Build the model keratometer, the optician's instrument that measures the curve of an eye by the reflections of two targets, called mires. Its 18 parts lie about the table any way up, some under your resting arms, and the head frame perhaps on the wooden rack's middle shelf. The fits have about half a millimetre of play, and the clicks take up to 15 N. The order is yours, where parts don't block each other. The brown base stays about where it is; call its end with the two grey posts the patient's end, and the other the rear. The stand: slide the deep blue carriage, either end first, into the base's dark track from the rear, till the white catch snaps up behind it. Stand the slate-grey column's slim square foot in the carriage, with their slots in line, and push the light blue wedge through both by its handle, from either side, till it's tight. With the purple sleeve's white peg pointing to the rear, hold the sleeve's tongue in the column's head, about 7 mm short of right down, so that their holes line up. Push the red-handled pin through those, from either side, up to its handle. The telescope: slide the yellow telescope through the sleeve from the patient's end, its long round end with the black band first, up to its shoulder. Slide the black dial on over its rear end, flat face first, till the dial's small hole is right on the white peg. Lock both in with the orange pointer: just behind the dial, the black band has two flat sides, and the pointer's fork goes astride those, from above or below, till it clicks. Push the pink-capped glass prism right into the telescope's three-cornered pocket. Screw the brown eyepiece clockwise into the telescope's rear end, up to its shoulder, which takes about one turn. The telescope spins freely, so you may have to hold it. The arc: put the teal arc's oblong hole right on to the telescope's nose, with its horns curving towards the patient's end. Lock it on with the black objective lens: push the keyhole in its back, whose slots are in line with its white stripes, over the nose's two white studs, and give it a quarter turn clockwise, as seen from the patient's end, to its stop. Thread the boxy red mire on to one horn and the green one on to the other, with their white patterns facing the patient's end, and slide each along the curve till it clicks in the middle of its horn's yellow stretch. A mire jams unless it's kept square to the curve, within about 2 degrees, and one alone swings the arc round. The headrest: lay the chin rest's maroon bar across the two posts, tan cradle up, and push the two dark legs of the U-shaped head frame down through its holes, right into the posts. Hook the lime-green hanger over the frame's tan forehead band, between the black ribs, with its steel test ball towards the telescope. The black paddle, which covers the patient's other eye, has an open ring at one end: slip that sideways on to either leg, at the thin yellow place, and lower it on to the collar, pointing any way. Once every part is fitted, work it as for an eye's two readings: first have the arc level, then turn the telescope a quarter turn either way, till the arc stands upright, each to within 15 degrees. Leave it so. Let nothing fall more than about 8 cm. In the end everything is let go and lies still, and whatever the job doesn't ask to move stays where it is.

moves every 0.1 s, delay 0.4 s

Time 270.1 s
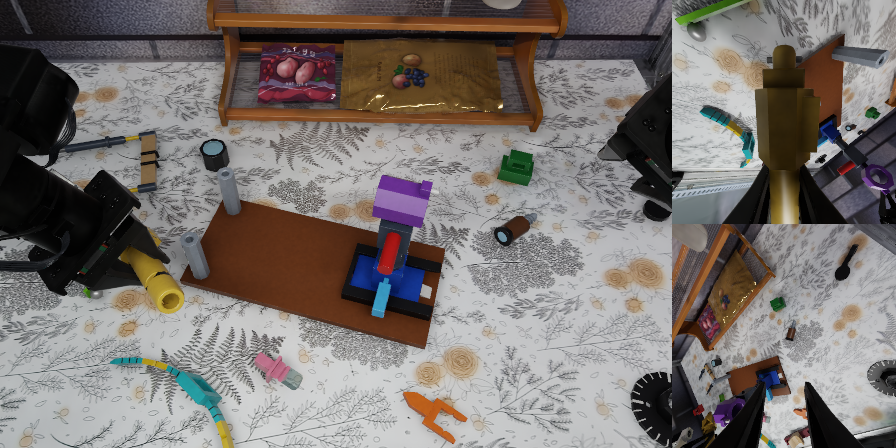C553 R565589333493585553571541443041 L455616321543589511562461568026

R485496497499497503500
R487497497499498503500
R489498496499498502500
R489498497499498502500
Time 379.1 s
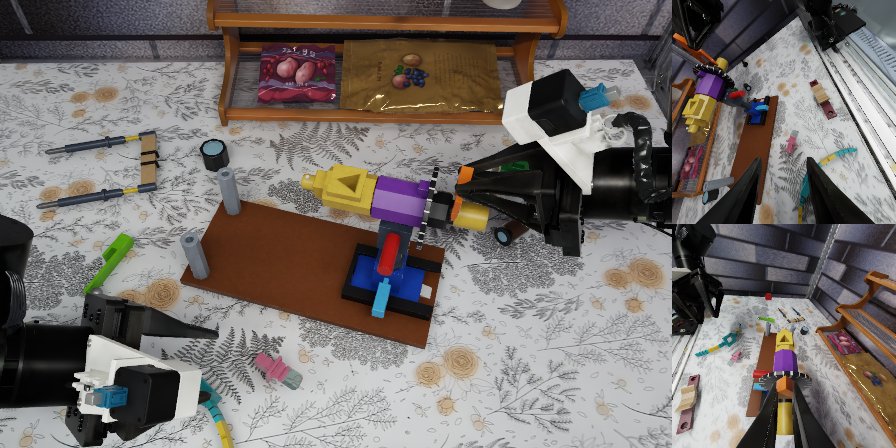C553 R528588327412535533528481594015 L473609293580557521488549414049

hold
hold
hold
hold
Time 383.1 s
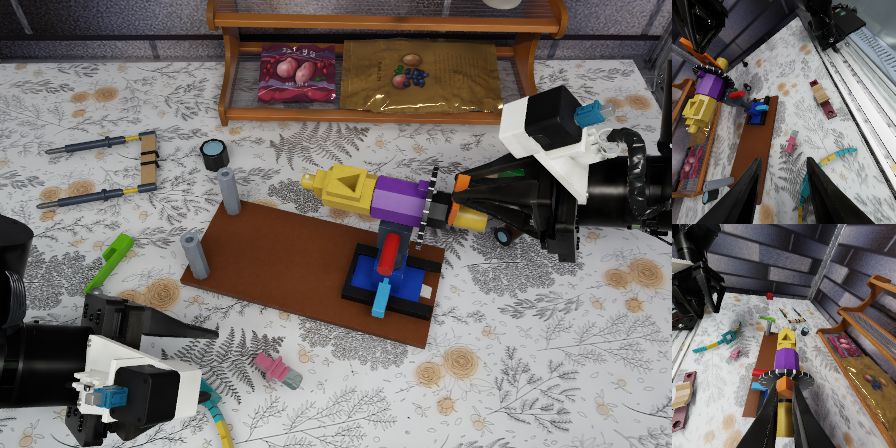C553 R527590327412534532526478594015 L473609293580557521488549414049

R501499502
R501499502
R501499502
R501499502
R501499502
R501499502
R501499502
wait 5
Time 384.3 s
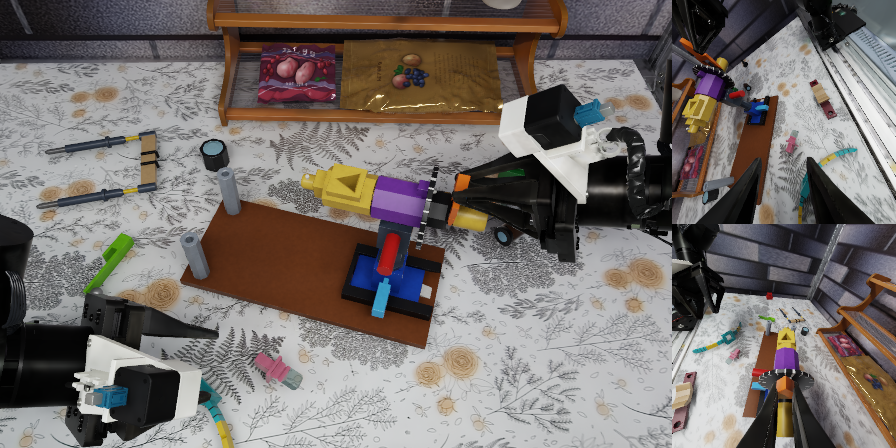C553 R527590327412534532526479594015 L473609293580557521488549414049

hold
hold
R500508502500501499490
R500515505499502498490
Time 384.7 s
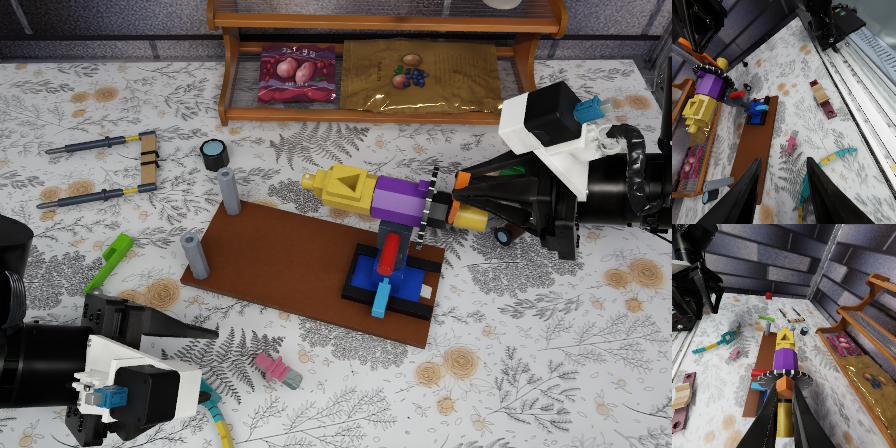C553 R528590327412535533527479594015 L473609293580557521488549414049

R501520505
R502523503
R503525501497502498490
R503523501496502498490
R504525500495503497490
R504525499494503497490
R505526498494503496490
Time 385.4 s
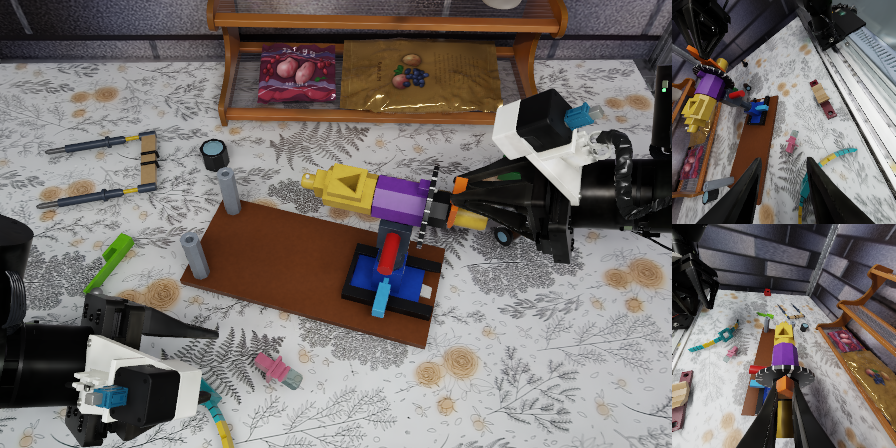C553 R528593328413536533528480594015 L473609293580557521488549414049

R505528498493504496490
R506531497491504495490
R506534497490505495490
R506530497491504495490
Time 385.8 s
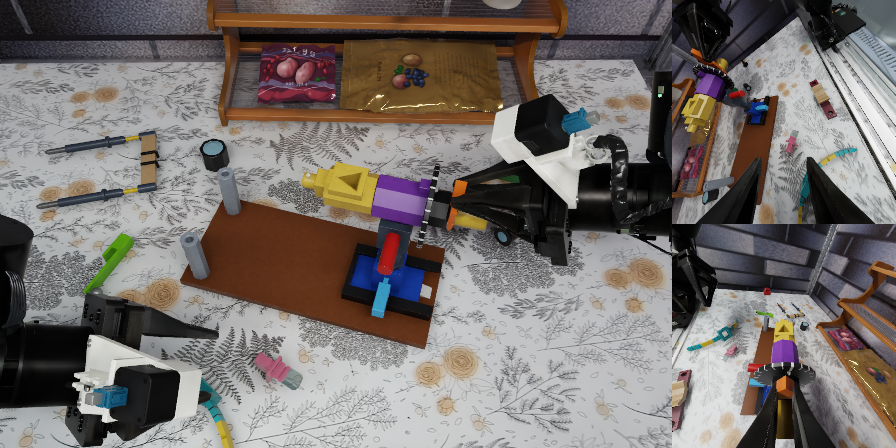C553 R528594329413536533528481594015 L473609293580557521488549414049

R506530497492504495490
R505530497492504495490
R505530497492504495490
R505529497492504495490
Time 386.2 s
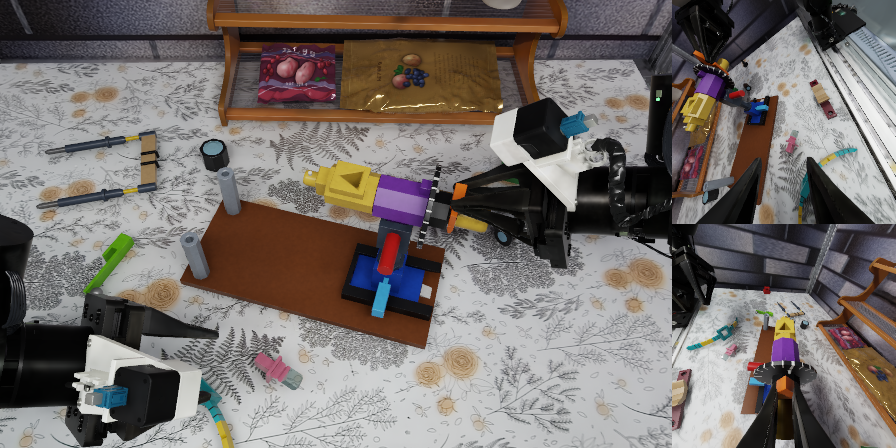C553 R528595329413537534528481594015 L473609293580557521488549414049

R506530497491504495490
R506529497491504495490
R505529497491504495490
R505529497491504495490
R506529497491504495490
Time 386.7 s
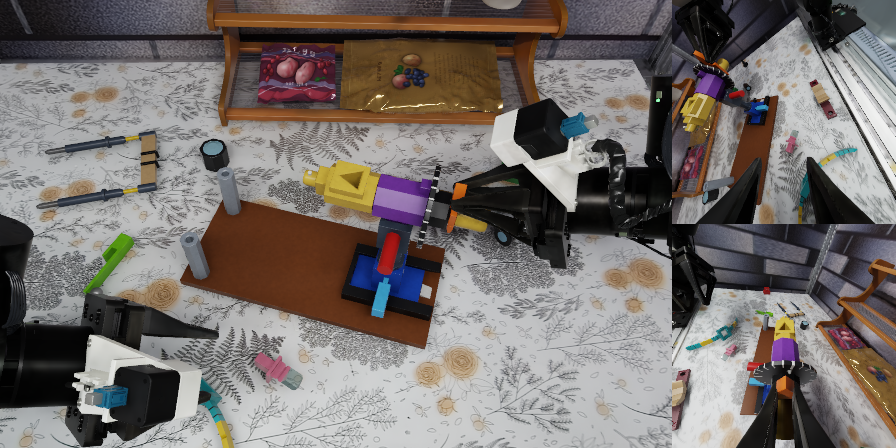C553 R528595329413536534528481594015 L473609293580557521488549414049

R505529497491504495490
R505529497491504495490
R506529497491504495490
R505529497490504495490
R505529497490504494490
R505529497490504494490
R505529497491504494490
R505528497491504495490
R500500500500500500490
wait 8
R500501500500500500514 L494498511498493503500
R500501500500500500512 L487496522496486505500
R500501500500500500510 L480493532495480507500
L475492537494476508500
R508497496 L472493536493475509500
R517493492 L469495533492474509500
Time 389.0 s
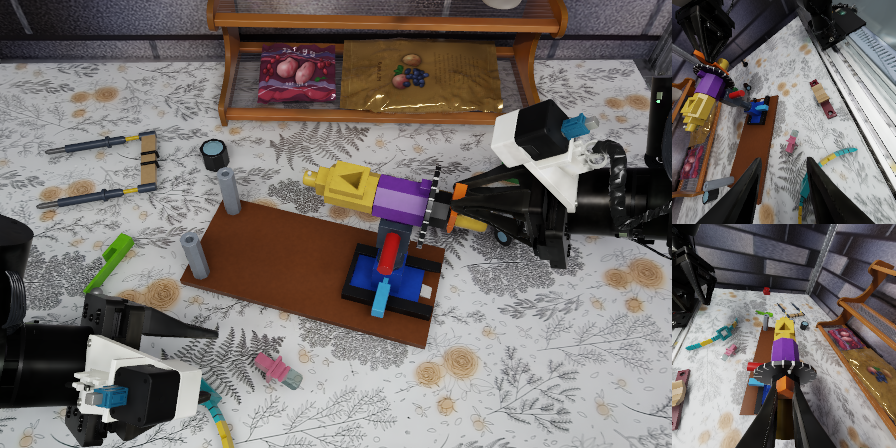C553 R528596329413536534529480594021 L473609294579557522489549413049

R526488488 L466495532492474509500
R528480483 L464496530492473509500
R514462475503494501531 L462495528492473509500
R501451469502492501531 L461494526492473509500
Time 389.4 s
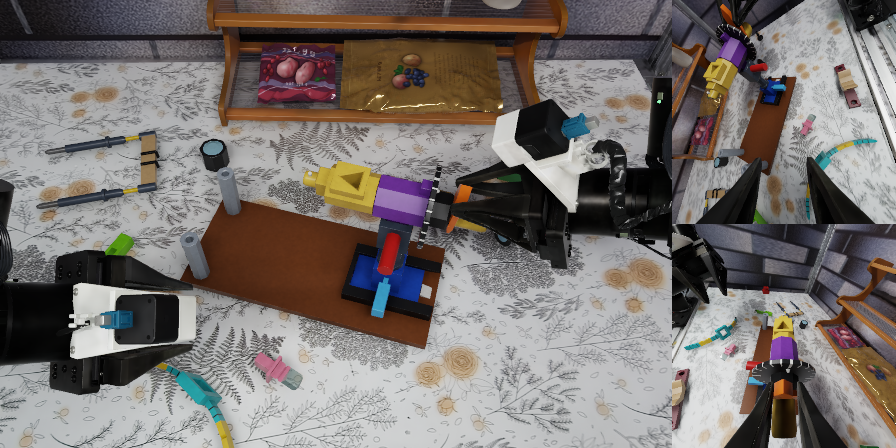C553 R530596329414537535530482594026 L466606304569563535504545411049

R484454461496492499517 L459495524492473508500
R475462456489493496500 L457495522492473508500
R478477465490495497500 L468498514493480506500
R480489471486500494500 L467497513493480506500
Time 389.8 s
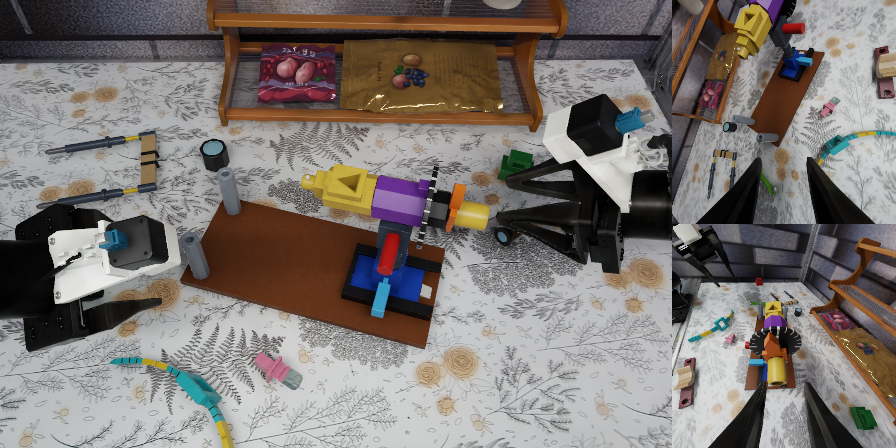C553 R540596328418542538535486592040 L458605313556571544521540410049

R480498474484503491500 L464496513493478507500
R472503476484504488500 L456494515493475508500
R470505480485507486500 L452493515493473508500
R471513489488511487500 L453494511492474508500
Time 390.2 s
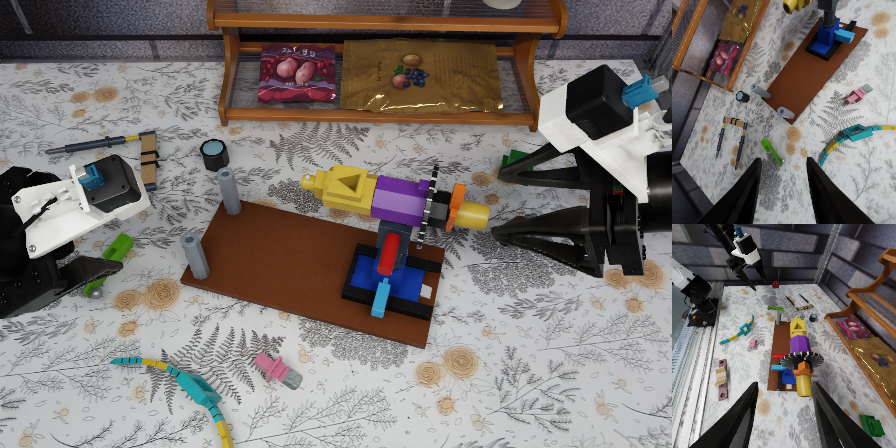C553 R534584317417549528528491596057 L446603320538577551540535416049

R471518497491514488500 L455495508492476508500
R476514504495514491500 L463496504493480506500
R474515507499514494500 L465496502494481506500
R471518508501513496500 L466496500494482506500
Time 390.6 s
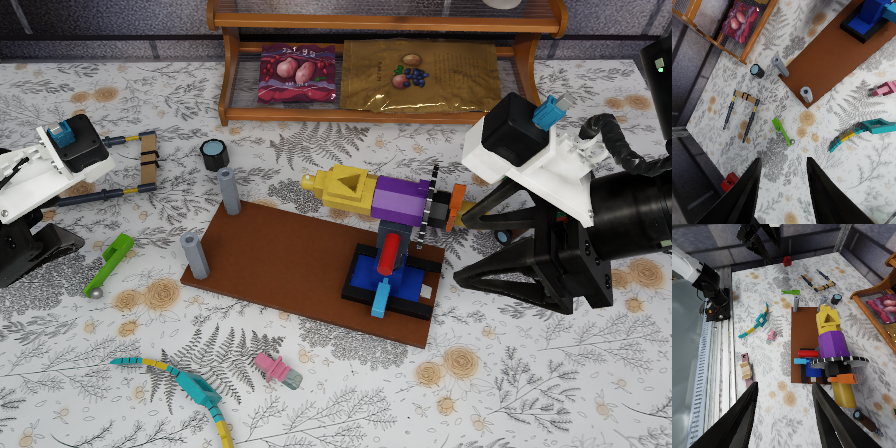C553 R524589308426565517526505596057 L435601325521582552556534424049

R468520507502512497500 L466495501494482506500
R465521505503511499500 L474496500496486505500
R464520506504511501500 L484498499497491503500
R464518505505510503500 L491499497498494502500
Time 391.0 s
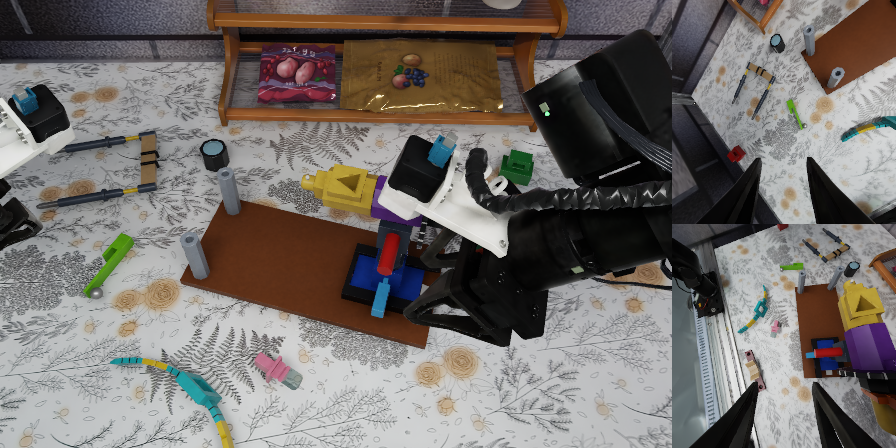C553 R517596305438577516535509593057 L426600327509586550566533433049

R464519504506509505500 L492499498498495502500
R465520503507509506500 L493498499499496502500
R465520502506508506500 L493498500499496502500
R467520502506507507500 L495498500500497501500
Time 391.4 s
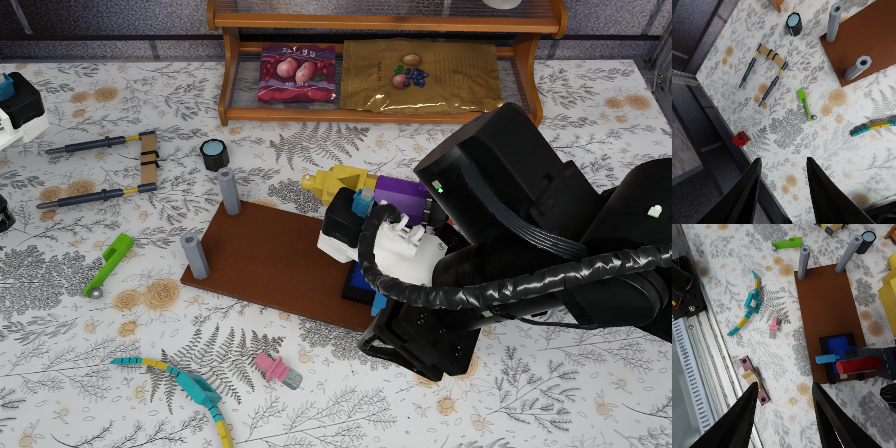C553 R508609303449584519544506590057 L419599328500588548572533440049

R469518504506506508500 L496499500
R474515503506505508500
R475509503505503509500
R478499504505502509500
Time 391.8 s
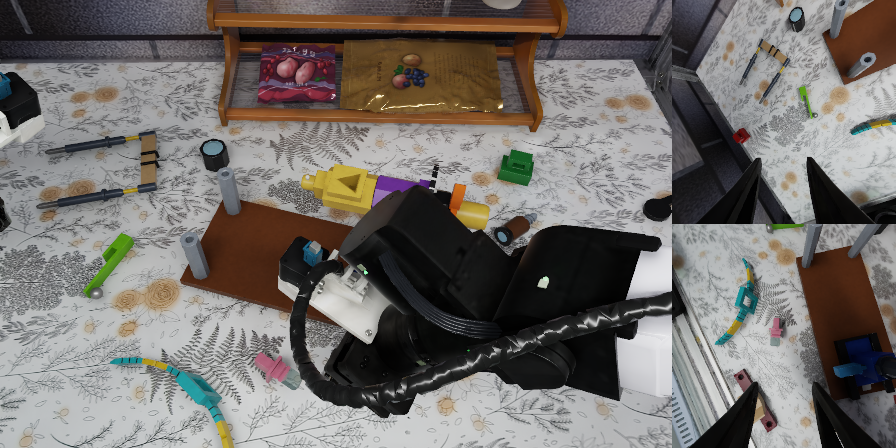C553 R501620300454586524549502587057 L418598328497588547574533441049

R479497506504501509500
R481497506503500509500
R482501505503499508500
R484501503502499507500
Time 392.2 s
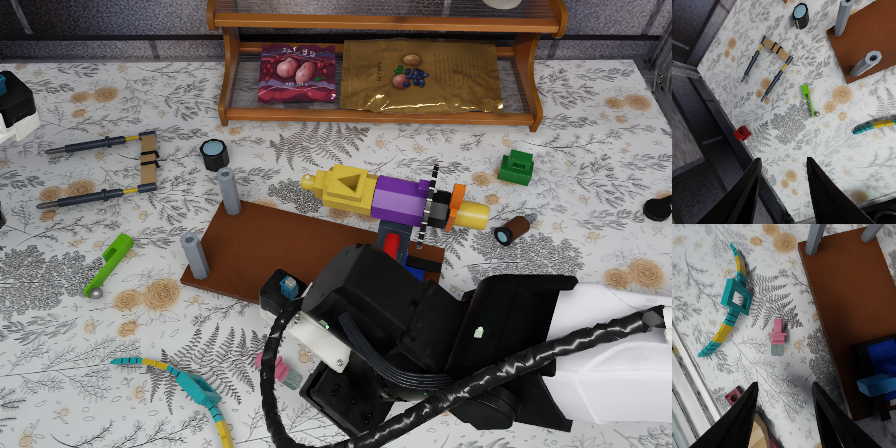C553 R497629300457586528553499585057 L417598328496588547574534442049

R484500503502499507500
R483498503502499507500
R484498503502499507500
R485499502502499506500
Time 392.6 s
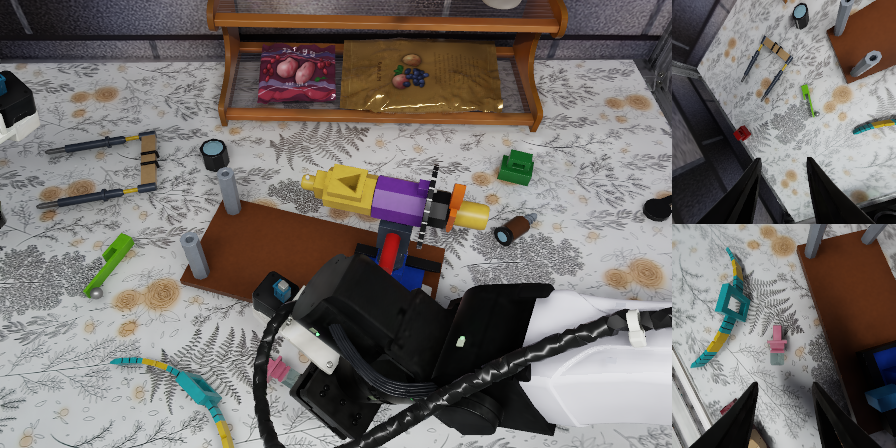C553 R495632301456585530554499584057 L417598328496588547574534442049

R486496501502499506500
R487494501502498506500
R488492500502498507500
R488491500502498506500
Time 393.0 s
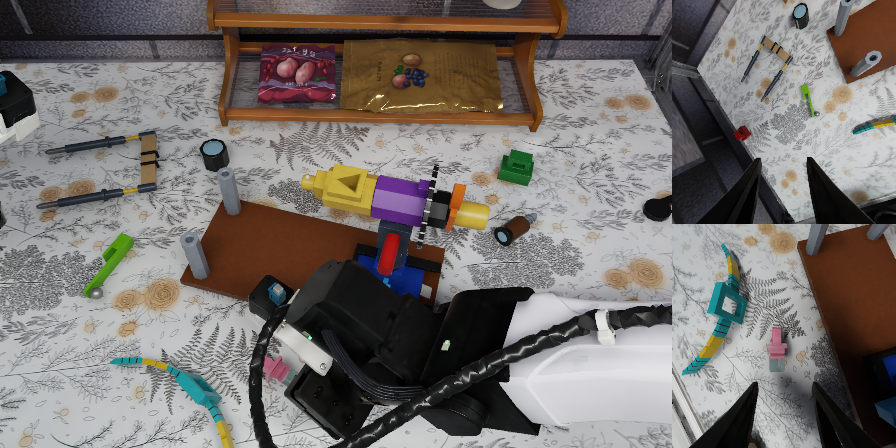C553 R494635302456584530555499584057 L417598328496588547574534442049

R489492500502498506500
R489492500502498506500
R490492500502498505500
R492494499501498504500
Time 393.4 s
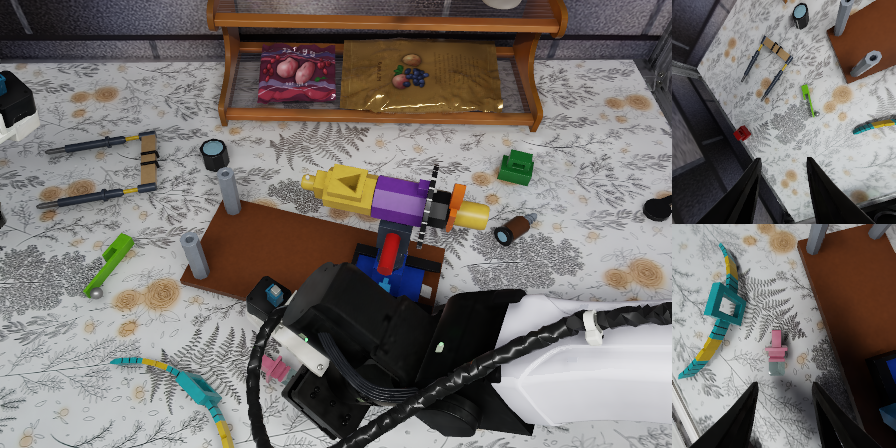C553 R493636302456584531555499583057 L417598328496588547574534442049

R495496499
R498497499
R499498499
hold
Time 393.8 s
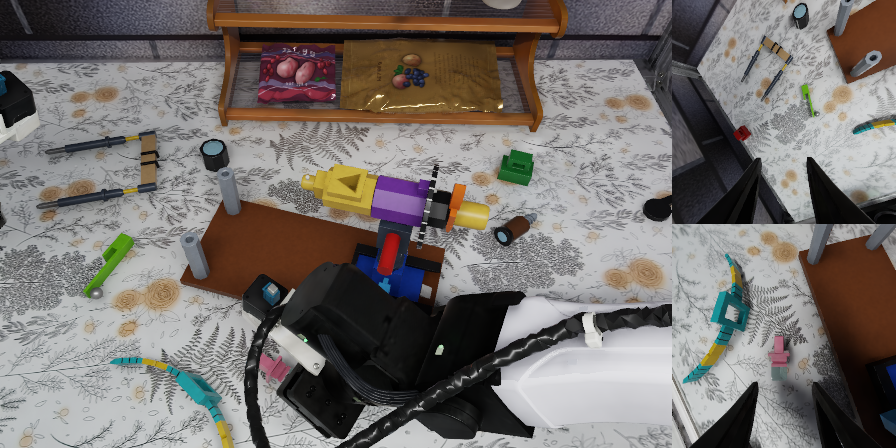C553 R491635302453582532555499584057 L417598328496588547574534442049

hold
hold
R492504504502500501500
R485508507503499502500
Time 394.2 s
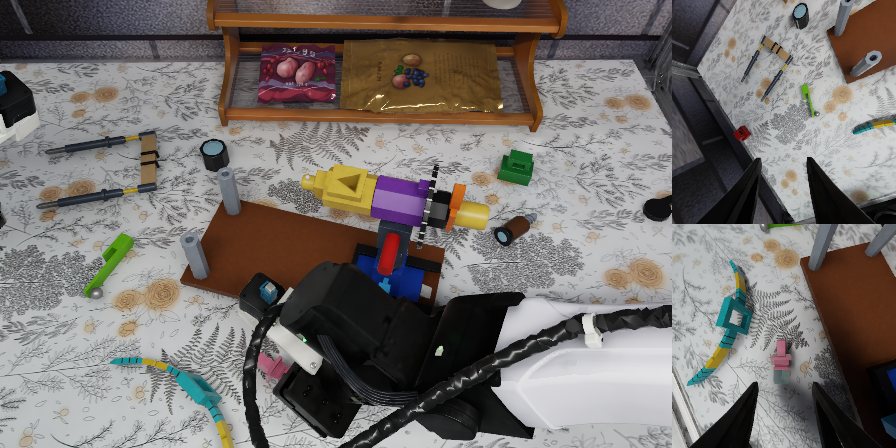C553 R490634302451581532554500584057 L417598328496588547574534442049

R482510508504499503500
R483514508503499501500
R484511508
R486510508
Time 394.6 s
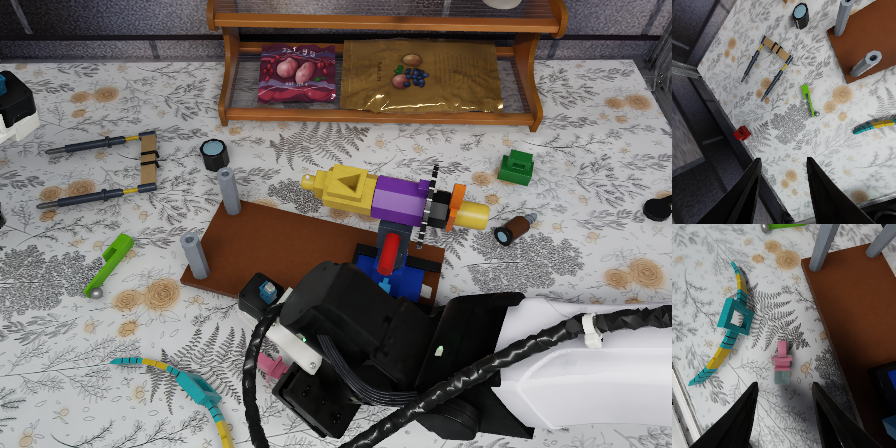C553 R489634302450581532554500584057 L417598328496588547574534442049

R487507508
R488504508
R488503508502500501500
R489504508
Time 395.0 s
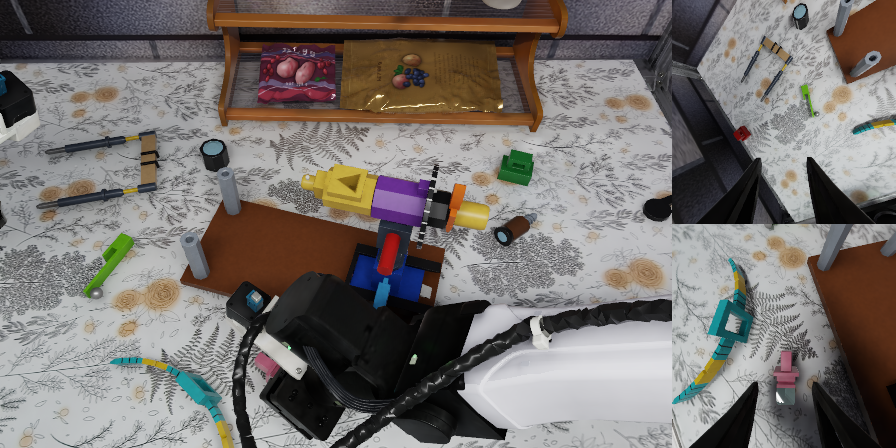C553 R486639303450580532553500585057 L417598328496588547574534442049

R490506508501501500500
R492505507
R493502507
R493499506
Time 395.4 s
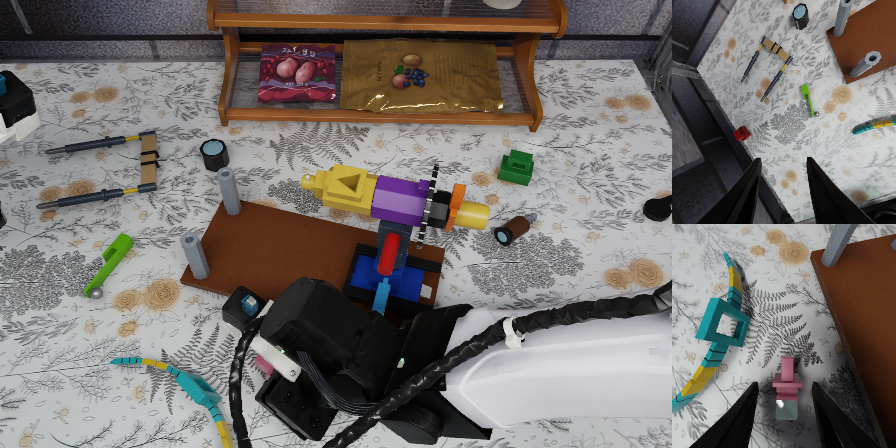C553 R485642304450580532553499585057 L417598328497588547574533442049

R493498506
R494499506
R495499506
R496500505
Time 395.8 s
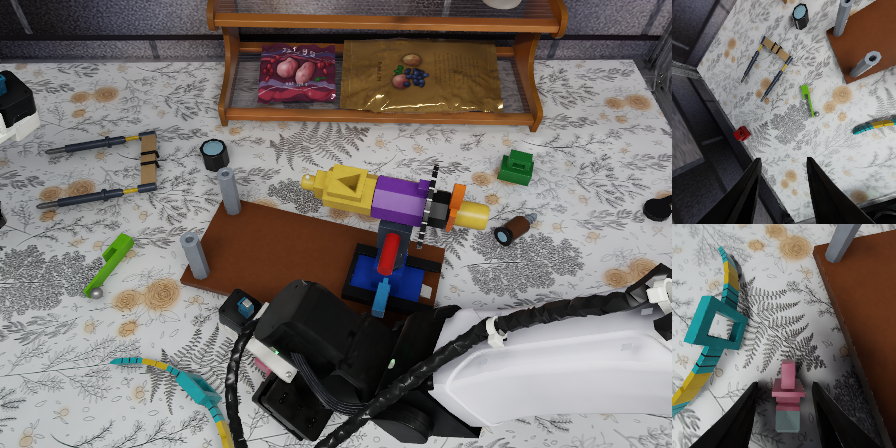C553 R484644304450581531552499585057 L417598328497588547574533442049

R498500503500500500460
R499500502500500500460
R500500501500500500462
R501501501500500499476
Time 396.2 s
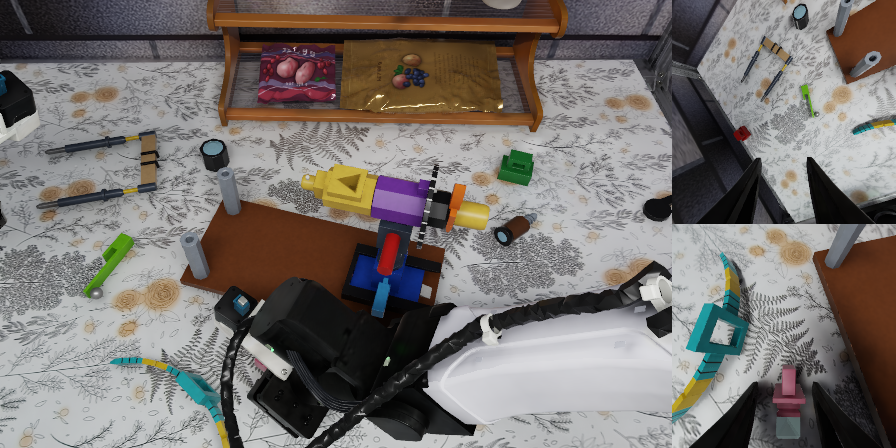C553 R483643305450580532552499585057 L417598328497588547574534442049

R501500501500500500476
R501500501500500500476
hold
hold
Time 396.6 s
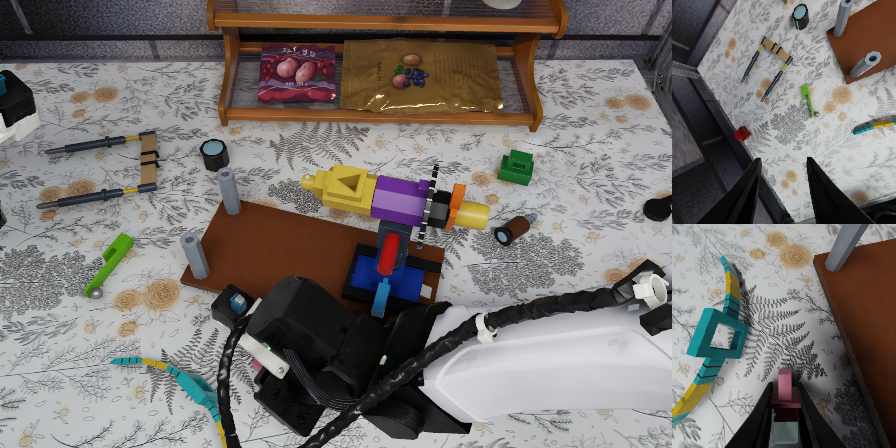C553 R482643305449580532552499585025 L417598328497588547574534442049

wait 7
R500490499
R500480499
R499465499
R497451500501500502490
R497457500
R488467500503497508490
R480478499504495512490
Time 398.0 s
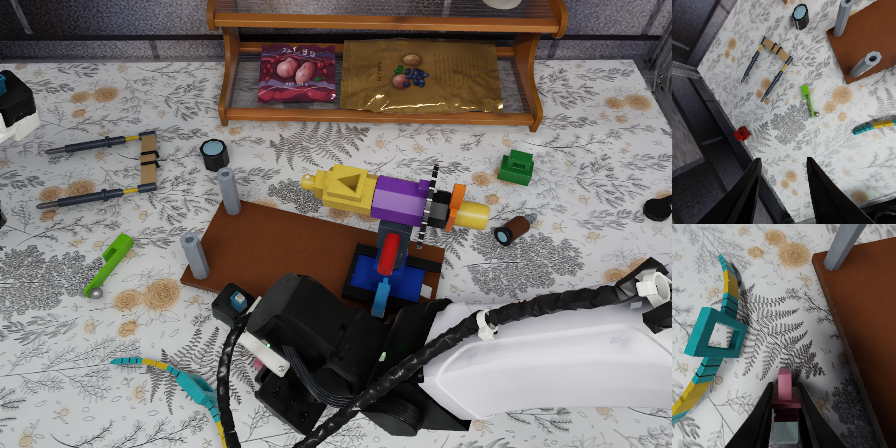C553 R482642306450581532553499585025 L417598328497588547574534442049

R472483500506494516490
R466483500508493520490
R468487499508492519490 L510502493497498493484
R471491498508492518490 L520503486495497486484
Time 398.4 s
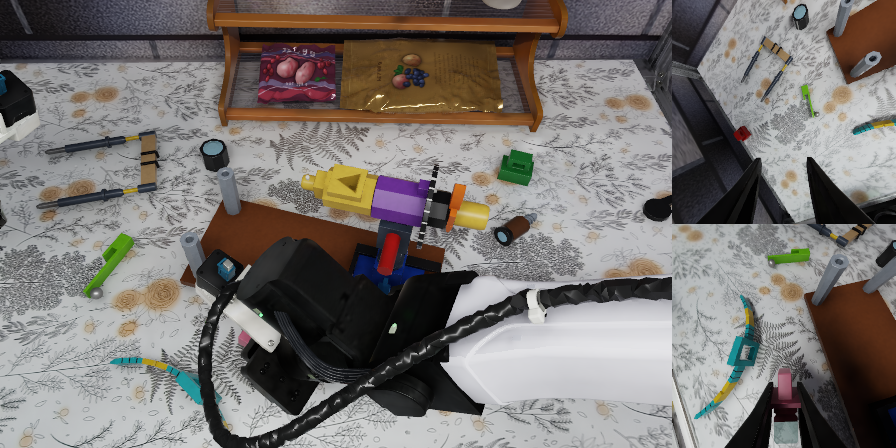C553 R480630307446577534553500585025 L417598328497588547574534442049

R474490496508493518490 L528503477492495480491
R476488495508493517490 L532502471489493477500
R479486494507493516490 L534501467487492476500
R481485493507494516490 L534500465485492475500
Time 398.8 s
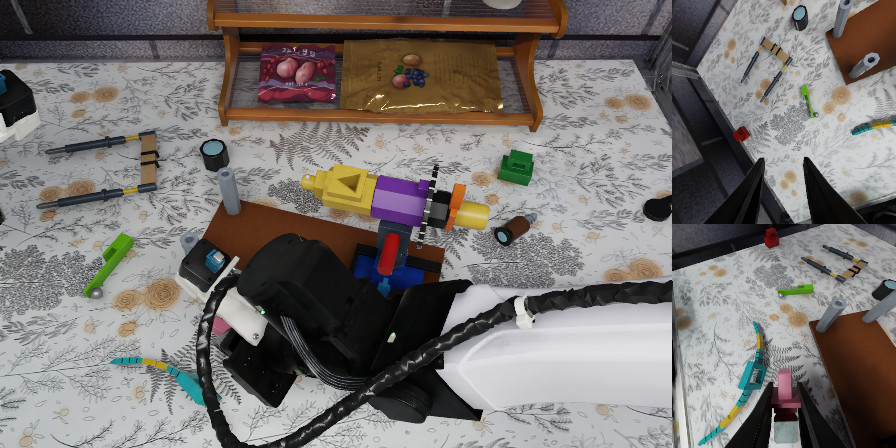C553 R472626309434566536549502587025 L417598328497588547575533442042

R484486493506494515490 L534497464484492475500
R485488492506494514490 L533495463483492475500
R487488491506494513490 L533493463482491475500
R488487491506494513490 L533493462481491476500
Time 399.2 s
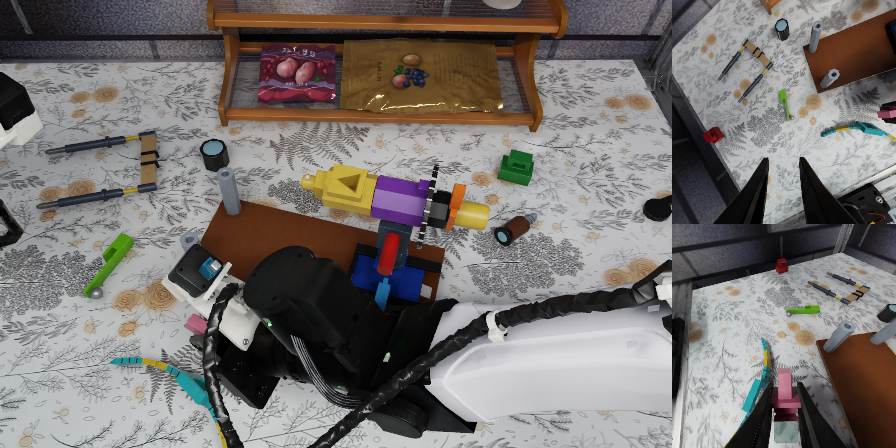C553 R466624309423552536543502590025 L425598321513590541583512446034

R490487489507494513490 L533492463481491476500
R491487489507494514490 L534492463480491476500
R492486488507494514490 L536494464479491477500
R493484488507494514490 L537498466479491478500
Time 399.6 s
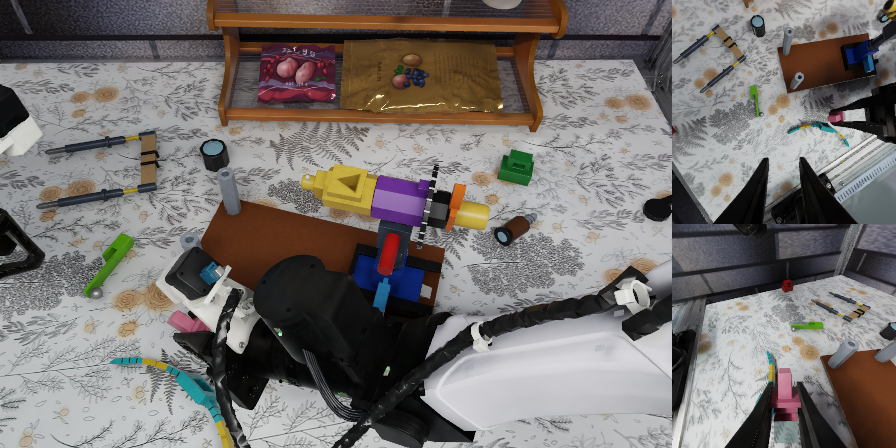C553 R463621308416541536540502592025 L434597313531590532587487453034

R494485490506495511490 L528501473482493484500
R496485489505495511490 L523511481485494489500
R497487489505496510490 L519517488488496493500
R498491489504496509490 L518521492490497495500
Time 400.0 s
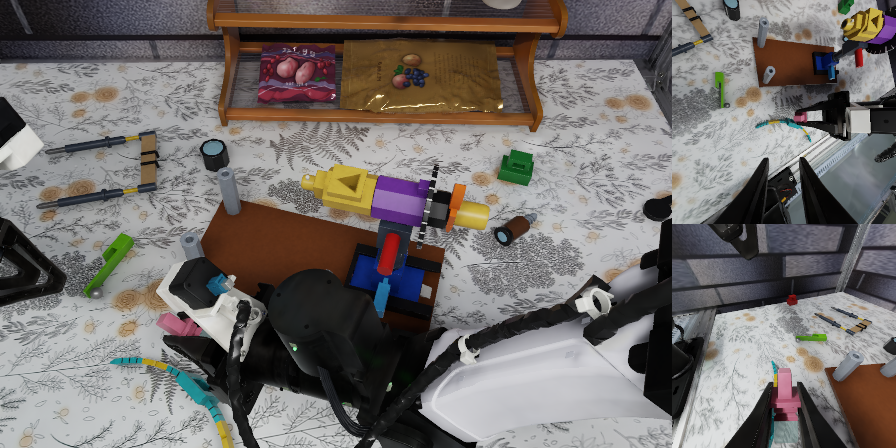C553 R461619307411529534536501593025 L443594304547585523585463463034

R498493489504496507490 L514518496493497496500
R498493490504496506490 L512514499495497497500
R499492490504496507490 L508510499496498497500
R500492489504496507490 L505507498496499498500
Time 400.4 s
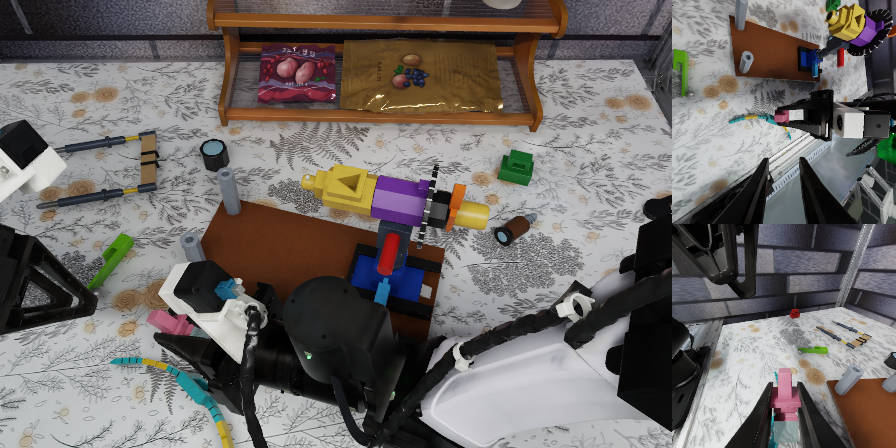C553 R460616306408520533534500594025 L449595300554582517583452470034

R501492488504496507490 L503506497496499499500
R501491487504496508490 L502506496496500499500
R500490488504496508490 L502507495495500499500
R500494489503496506490 L502507494495500499500
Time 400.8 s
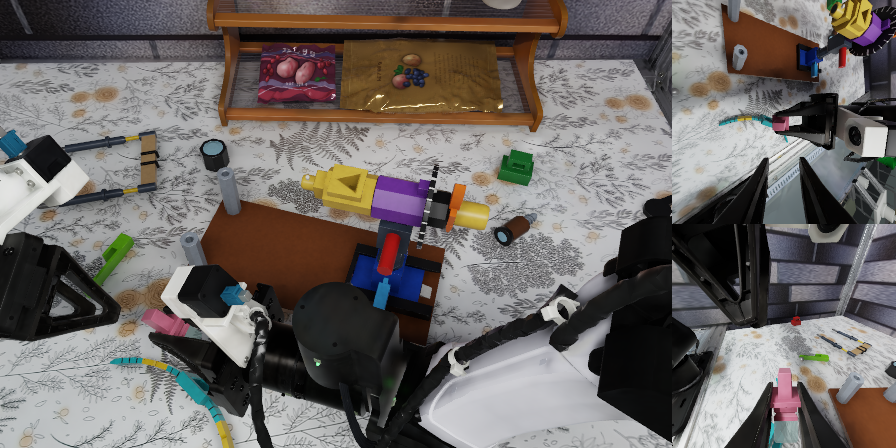C553 R460613305406512532532498595025 L452598300556581516582449473034

R500496491502497504490 L502506495496500499500
R500498492501497502490 L502504496497500500500
R500501493 L501502497
R500502493
